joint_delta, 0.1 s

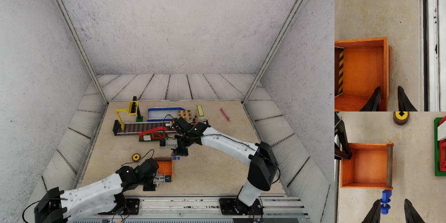R joints 49 99 82 -51 -17 -42, 228 30 150, 1 46 -89, 100 6 4, 33. L joints -56 52 25 -33 6 35, 110 107 65, 20 -47 -86, -98 -1 -22, 25. Camera -125 54 880, 66 1 -75, 0 -100 -1

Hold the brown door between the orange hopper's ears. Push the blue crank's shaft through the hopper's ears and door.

R496490514422508499501 L499491497509498489501
